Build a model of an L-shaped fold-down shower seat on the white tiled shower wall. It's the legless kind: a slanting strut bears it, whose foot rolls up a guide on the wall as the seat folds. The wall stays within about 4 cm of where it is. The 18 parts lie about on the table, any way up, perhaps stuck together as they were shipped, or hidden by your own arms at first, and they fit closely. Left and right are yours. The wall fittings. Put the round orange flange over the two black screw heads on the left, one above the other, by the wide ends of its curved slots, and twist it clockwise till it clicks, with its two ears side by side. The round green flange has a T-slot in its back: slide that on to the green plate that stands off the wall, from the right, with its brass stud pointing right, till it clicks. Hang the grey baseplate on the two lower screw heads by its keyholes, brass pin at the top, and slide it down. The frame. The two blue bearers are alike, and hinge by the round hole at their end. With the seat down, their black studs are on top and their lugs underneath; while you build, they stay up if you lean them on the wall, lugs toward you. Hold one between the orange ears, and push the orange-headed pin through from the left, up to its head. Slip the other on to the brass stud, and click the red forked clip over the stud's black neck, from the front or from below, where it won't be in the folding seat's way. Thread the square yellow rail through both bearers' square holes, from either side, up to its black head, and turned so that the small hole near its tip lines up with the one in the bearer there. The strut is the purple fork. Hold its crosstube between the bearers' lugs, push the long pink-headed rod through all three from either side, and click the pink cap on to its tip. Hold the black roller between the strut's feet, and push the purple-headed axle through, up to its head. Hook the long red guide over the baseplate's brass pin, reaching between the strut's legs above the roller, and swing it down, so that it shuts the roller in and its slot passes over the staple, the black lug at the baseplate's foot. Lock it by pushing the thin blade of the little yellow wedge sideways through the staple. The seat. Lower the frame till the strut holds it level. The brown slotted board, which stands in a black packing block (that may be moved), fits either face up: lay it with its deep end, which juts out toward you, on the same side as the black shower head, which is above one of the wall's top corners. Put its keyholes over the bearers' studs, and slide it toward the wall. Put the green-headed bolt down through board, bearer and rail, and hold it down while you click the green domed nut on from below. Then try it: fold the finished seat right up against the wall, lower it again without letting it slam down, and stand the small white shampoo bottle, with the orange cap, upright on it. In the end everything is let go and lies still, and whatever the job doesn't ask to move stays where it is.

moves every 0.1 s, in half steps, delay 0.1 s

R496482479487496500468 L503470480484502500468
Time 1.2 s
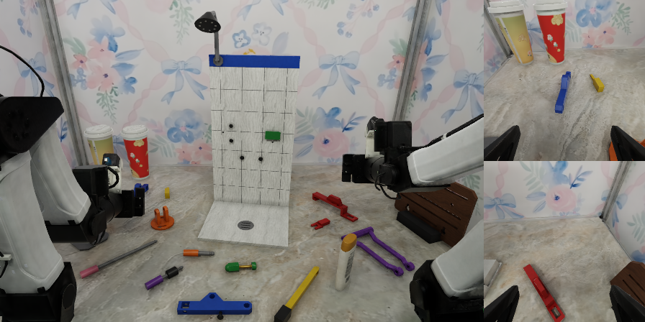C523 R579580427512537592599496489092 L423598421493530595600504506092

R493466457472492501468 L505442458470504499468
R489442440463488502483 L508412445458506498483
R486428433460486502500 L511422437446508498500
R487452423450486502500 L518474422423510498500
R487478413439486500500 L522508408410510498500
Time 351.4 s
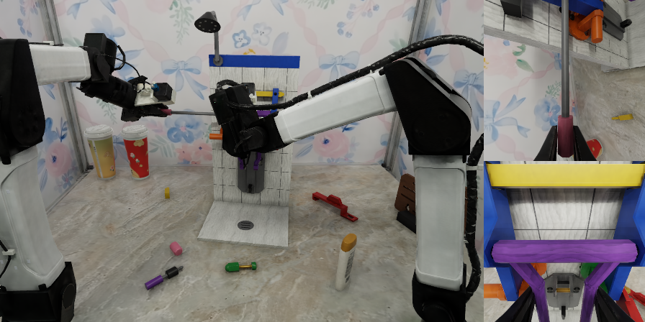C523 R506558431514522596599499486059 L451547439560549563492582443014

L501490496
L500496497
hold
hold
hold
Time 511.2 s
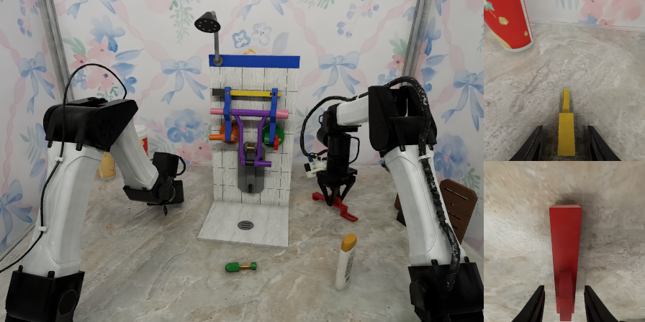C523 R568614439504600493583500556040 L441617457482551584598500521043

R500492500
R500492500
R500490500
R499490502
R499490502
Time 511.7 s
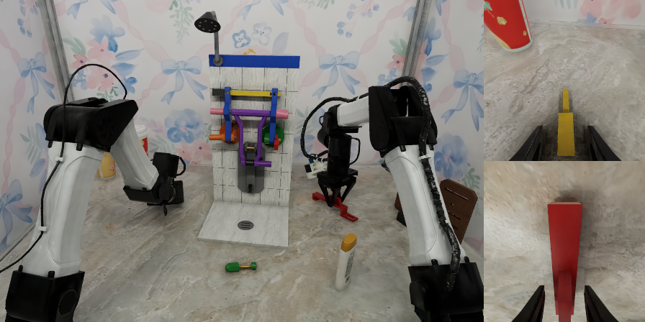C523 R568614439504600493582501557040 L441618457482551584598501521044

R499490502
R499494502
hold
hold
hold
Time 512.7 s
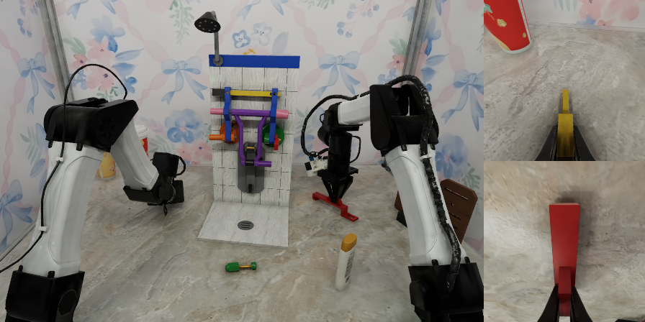C523 R568613439504600494582500557010 L441617457482550585598500520013

R500502500500500500491 L498502499500498500495
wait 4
R500480500 L500478497
R498458499 L500458497
R500432490501498498491 L509438492500506500490
R500412484504498495491 L520418488503512500490
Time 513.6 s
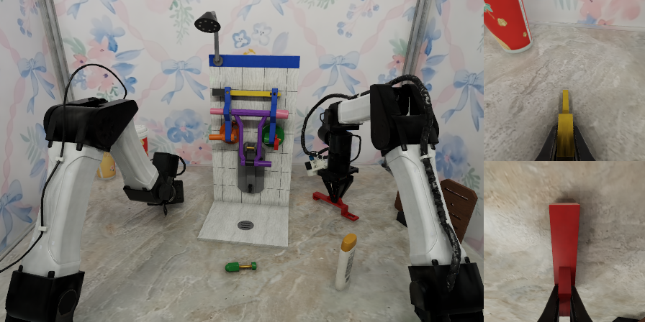C523 R568610439504600494582500557010 L441617456482551584598501521013

R507404465504496488491 L535410482507524498490
R513404454505494484491 L547420473508532499490
R518410445503494480491 L550442463506538499490
R518424435499494479491 L553452458506540502490
R517436430496494476491 L561446459509542502490
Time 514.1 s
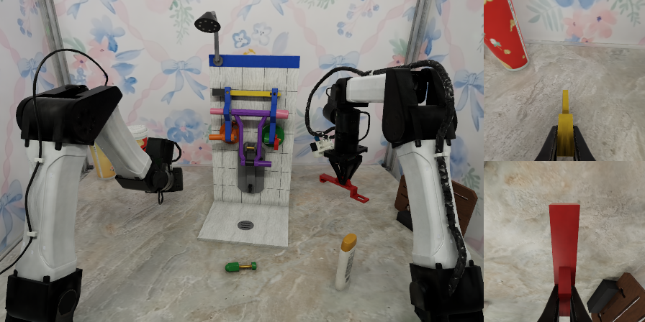C523 R571592432511599500581491558010 L445605453494548587600499508013

R520442429496494476491 L564436461513544500490
R508444425499496472491 L564428461517544501490
R497444424503500470491 L562428457520544500490
R487448423506502469491 L560432456520544500490
R473458428509508469491 L560434450520544500490
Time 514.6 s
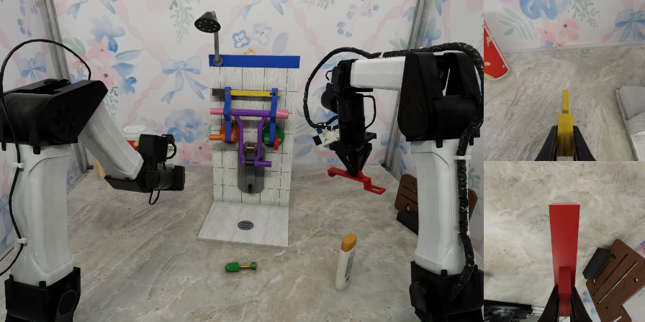C523 R571580418525597503576479561010 L453597445513543589599499486013

R466468430515512468491 L559432447522544502490
R461476436518514468491 L558434446522542502490
R456482440523516470491 L559434445525544504490
R455484444531520471491 L559438445526546505490
R463486453530520475491 L552446447523542506490
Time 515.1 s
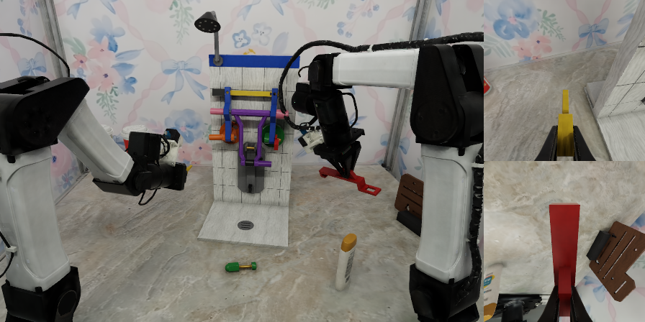C523 R559576405540591512573461556010 L460589437532535588594502465013

R459488455536520480491 L552446447525542507490
R458488457542520482491 L553444445528544509490
R466490463538516484491 L547450450527540508490
R460488463543514491491 L545452452530542511490
R457490464549514493491 L544452451533542513490
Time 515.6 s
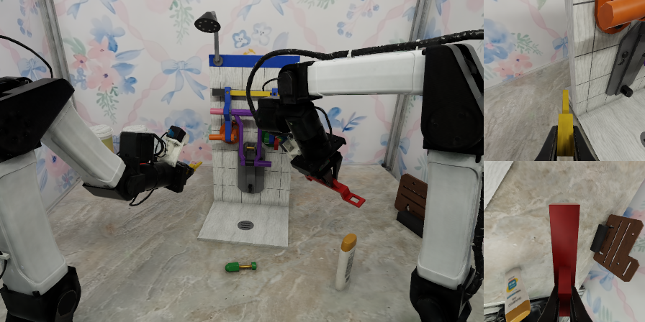C523 R548575395547584526572446544010 L467584430548528583585511448013

R471490472541512494491 L536460457527536511490
R464490474546510500491 L535458459531536512490
R463490476549512506491 L537456460536538516490
R453492476555508510491 L538460458541542519490
R437492476559504519491 L538460461544542522490
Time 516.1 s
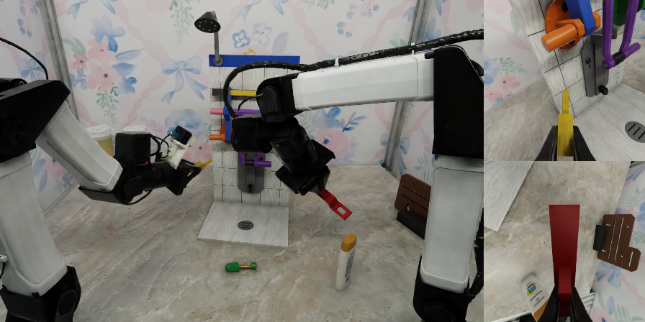C523 R539576386547576544573438529010 L473580425562521576571526435013

R437496486559506526491 L532462469548542523490
R437496493557508532491 L528468474548540523490
R434498504554508538491 L524478486549538525490
R429498510551506542491 L523484493549536525490
R423502526547508544491 L522482504553534526490
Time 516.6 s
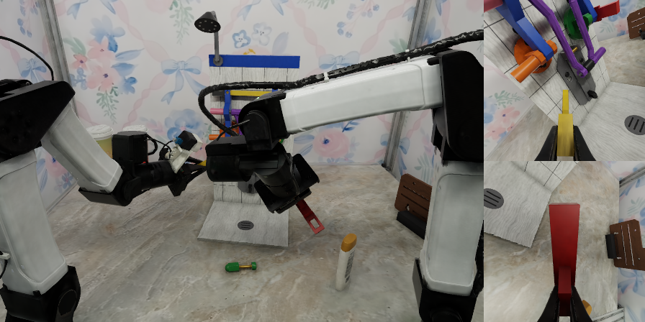C523 R526578382534569563584447513010 L477578423574514565551551431013

R418502537544508547491 L520480510556532526490
R421502558541510545491 L516484512554530525490
R425504573538510540491 L512488514550526524490
R435506573534510532491 L510490510544522519490
R445504584532510528491 L507494511539522518490
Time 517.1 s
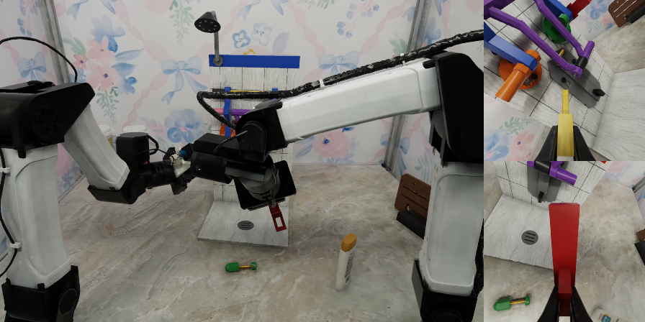C523 R513579390519564574596472500010 L478579427581509558533574442013

R450498590531510525491 L506498512539520518490
R453496593530510523491 L502500514538520517490
R458490599533512523491 L502506514539520518490
R461484602533512523491 L501508511540520517490
R463478598535512523491 L501510511538518517490
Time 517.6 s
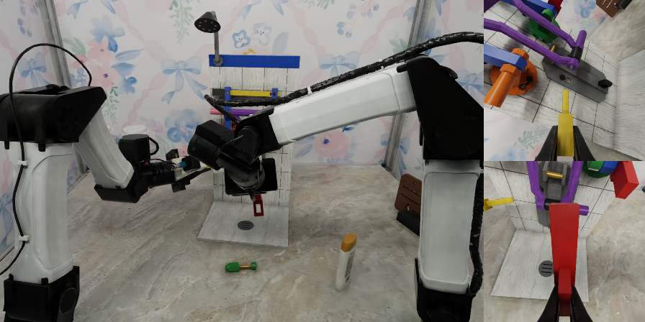C523 R507579405514557581599488491010 L478582432585507552520587456013

R473486599531510519491 L500514510540520517490
R478494592527508514491 L499512512540520517490
R487502581521506509491 L498512509539518515490
R488506554515504504491 L497516508539518515490
R488508529510502500491 L496518505539518515490
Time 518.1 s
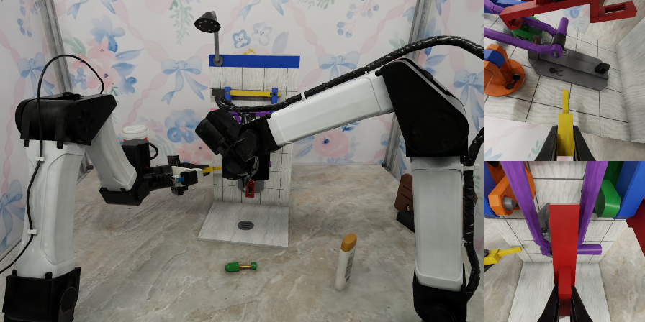C523 R506577420513548587599499486010 L477587436588504547509596474013

R486508514507502501491 L495520506537518514490
R490510510506502499491 L496518502531516512490
R491512508 L497512498525514510490
R493512509 L498510496524514509490
R495510509 L497510498519512508490
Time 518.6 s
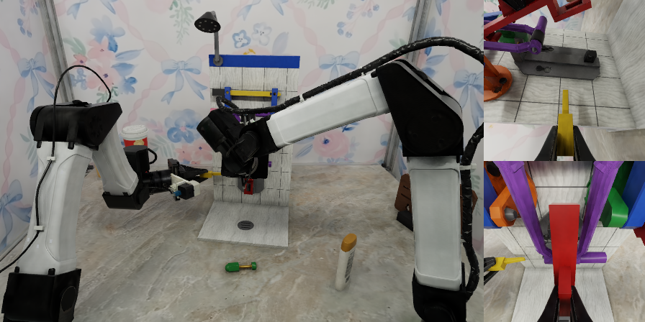C523 R504578422512547587599499487010 L476592439591503542501600491013

R498504506 L496512499519512508490
L497514498518512506490
R502494501 L498510496512510504490
R502496501 L501504493508508503490
L502500491503508502490
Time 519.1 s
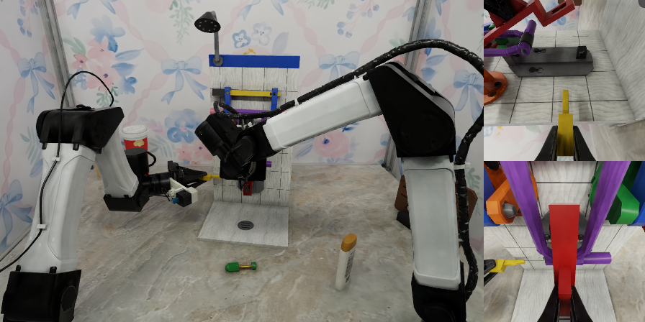C523 R504578423513545588599499485010 L475594440592502539497600501013

L501498493502506501490
L501498493500506500490
L499498494
L501498496
hold
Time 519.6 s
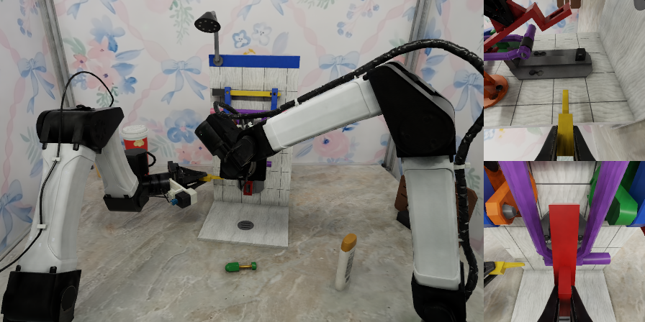C523 R504578423514545588599499485010 L475594439593502537497600502013

hold
hold
hold
hold
hold
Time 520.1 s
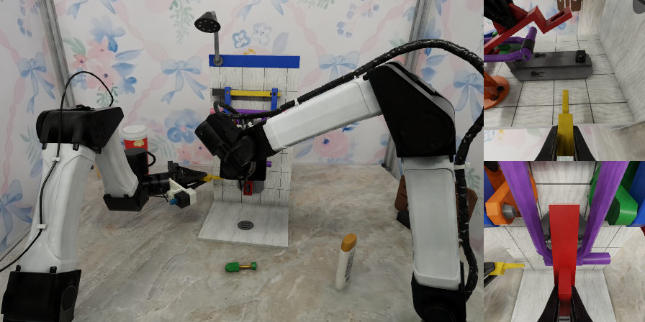C523 R504578423514545588599499485010 L475594439593502536497600502013

hold
hold
R501502506500506497491
R501504511501512496491
R501504511501514496491
R504506511501516496491
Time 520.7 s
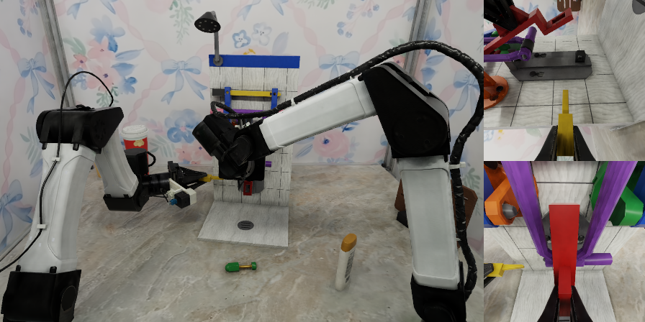C523 R503579424517545587598497483010 L475594439593502536497600502013

R509504512501518493491
R509502512502518494491
R508500506501512496491
R512500501502508497491
R510498500501506498491
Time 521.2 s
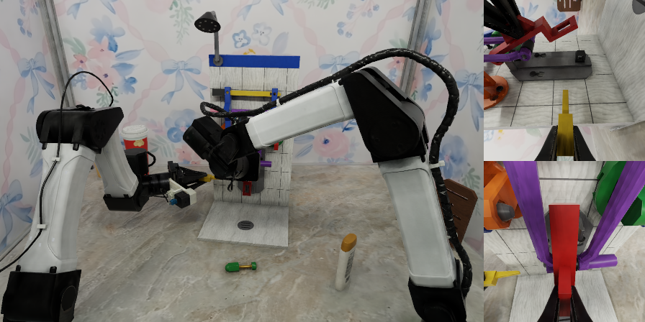C523 R503580425524545586597494476010 L475594439593502536497600502013

R507496501
R504496501
R503496502
hold
hold
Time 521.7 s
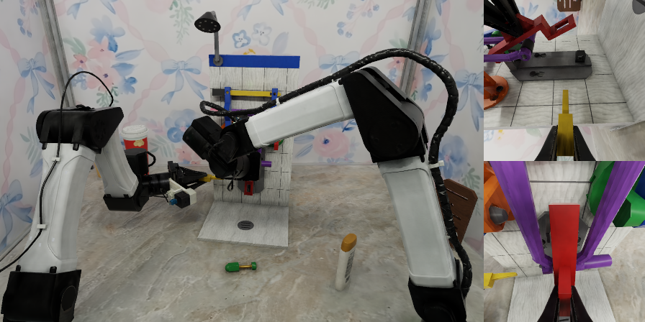C523 R504579425526544586596494474010 L475594439593502536497600502013

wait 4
R501502506
R501504511
R500506513
R496504512500494503491
R490502510501490506491
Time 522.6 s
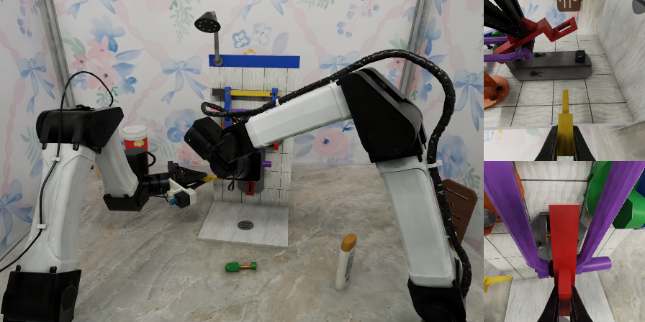C523 R505580427527544585596494473010 L475594439593502536497600502013

R492504507501486508491
R496508502498482509491
R498502499498480509491
R498496499499478512491
R495500496500480510491
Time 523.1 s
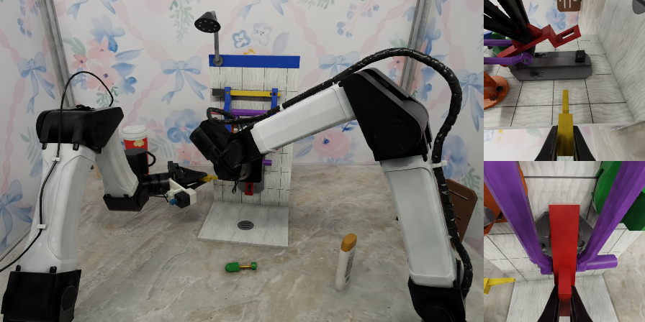C523 R505582428521543588598497479010 L475594439593502536497600502013

R494506495499484507491
R493510492498488506491
R493514492499490504491
R494520488500490503491
R496522486502490501491
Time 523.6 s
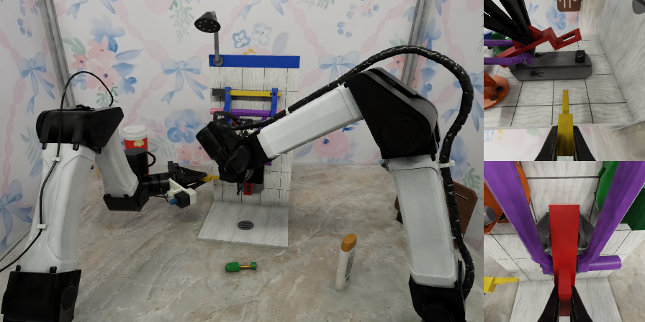C523 R504582429517540590598500481010 L475594439593502536497600502013

R496526486500490500491
R497530485501492498491
R500532484500492497491
R500532487502492494491
R503534490503494492491
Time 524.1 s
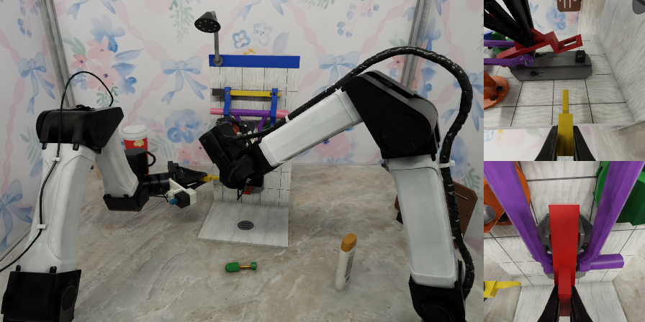C523 R504582429515535592598504482010 L475594439593502536497600502013

R503534492507494491491
R503536492510494490491
R505534497511496489491
R508534499511498489491
R508532496506498489491
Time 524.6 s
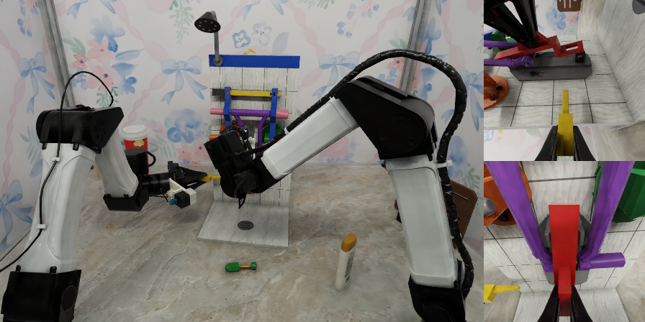C523 R504583431515526595598504483010 L475594439593502536497600502013

R507530495502498491491
R505530491496496492491
R503530490496496492491
R504530488495496491491
R504530488495496493491
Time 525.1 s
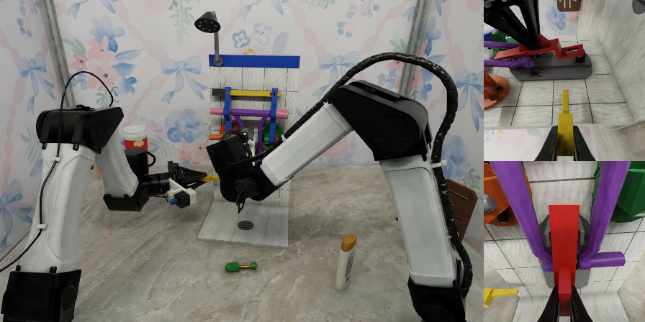C523 R504584431516523596598504483010 L475594439593502536497600502013

R505528491493496492491
R505528491493498492491
R501514496
hold
hold
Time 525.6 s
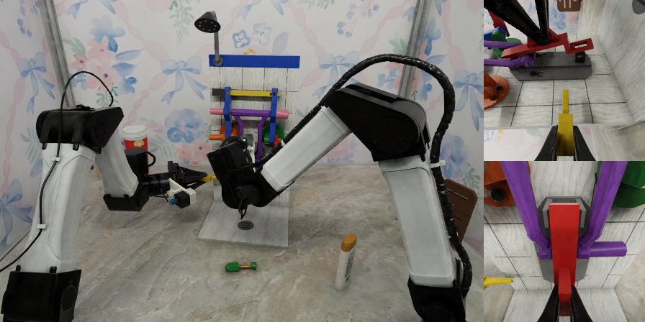C523 R505587429515525596599500484010 L475594439593502536497600502013

hold
R499502504506498499491
R499506507512500497491
R501506511518500496491
R500506513521500496491
R502506514522498494491
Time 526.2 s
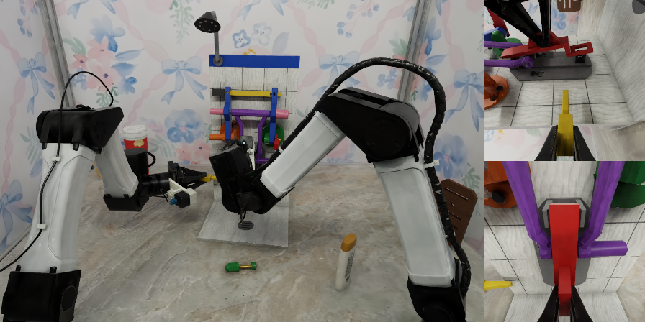C523 R505588431515518597599502484010 L475594439593502536497600502013

R502506514523498493491
R502504514525498494491
R502504514524498496491
R500502510517496495491
R501502506509496495491
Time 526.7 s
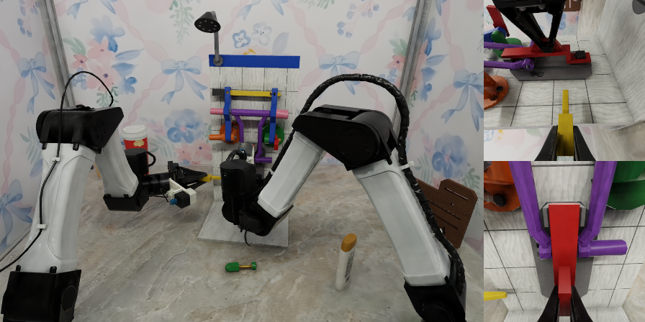C523 R505588433516503599599502483010 L475594439593502536497600502013

R500502503504496495491
hold
hold
hold
hold
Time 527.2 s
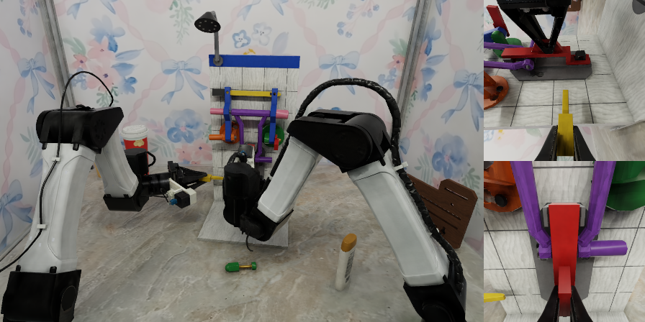C523 R505588433515502599599501485010 L475594439593502536497600502013

hold
hold
hold
hold
R499500502500500500528
R500500500500500500528
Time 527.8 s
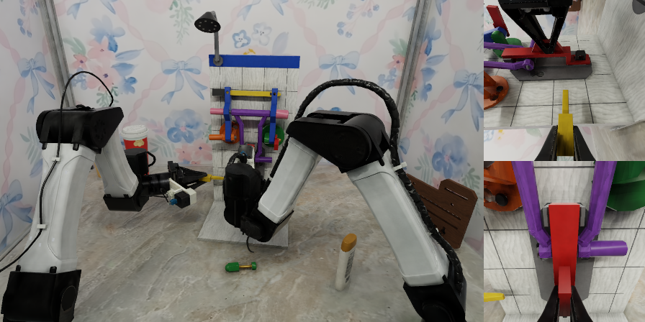C523 R505589433515501599599500485015 L475594439593502536497600502013

R500500500500500500521
R499486502
R498480503505500507500
R498480503505500507500
R498480503505500507500
R496480502505500507500
R496480502505500507500
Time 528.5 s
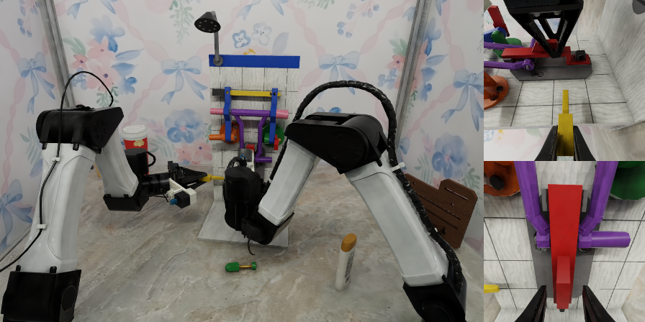C523 R506591433515503599599498485036 L475594439593502536497600502013

R496482502503500505500
R496484502
R497486500
R497488500
R500490500
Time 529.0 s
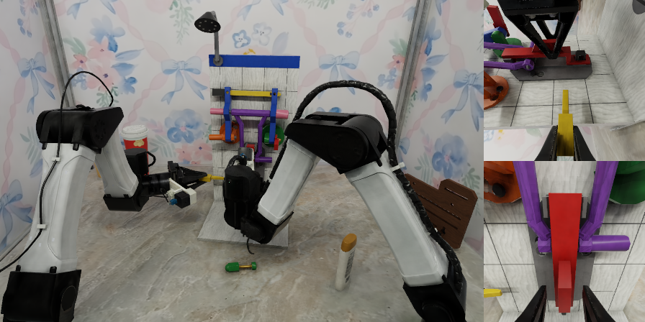C523 R505590434515502599599499485036 L475594439593502536497600502013

R498490499
R500492500
R500496500
hold
hold
hold
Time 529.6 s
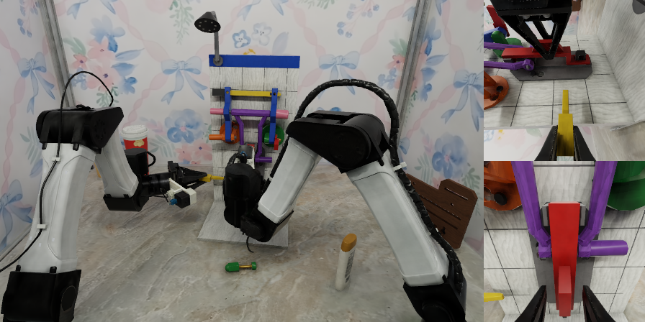C523 R505589434515501599599500485036 L475594439593502536497600502013

R493502474
R488502447
R495512435497496495464
R505526425496494489464
R525536449492492481485 L523518500
R535540472491490473500 L547536501
R534532486491490473500 L557548502
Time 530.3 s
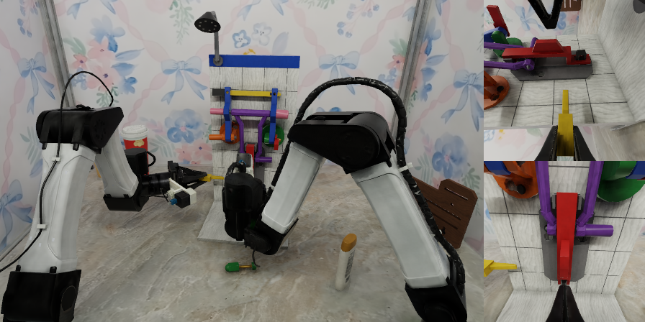C523 R506592423511503599599493489000 L476593439593501537497600504013

R525520494489482469500 L575556495
R522512502489480466500 L575552492494500501490
R517510501489482471500 L554536496
R517514511487478465500 L530528501
R518520519484476459500 L510528503494496501490
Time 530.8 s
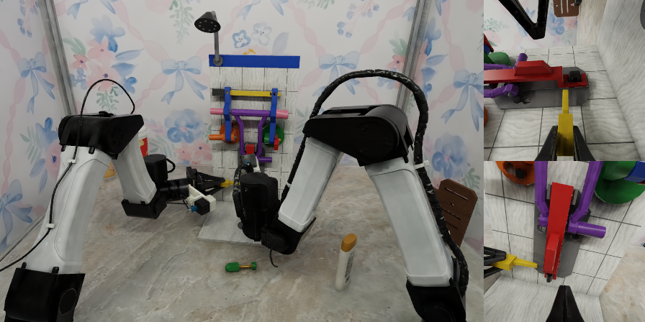C523 R510591424502506600598479500000 L489597438594501535497600505013

R518524516484480465500 L504530501493498502490
R511524519488484473500 L503532500493498502490
R502530514489488479500 L504532498493500502490
R503532515491490483500 L504532498493500502490
R503528515493492487500 L501528498494500501490
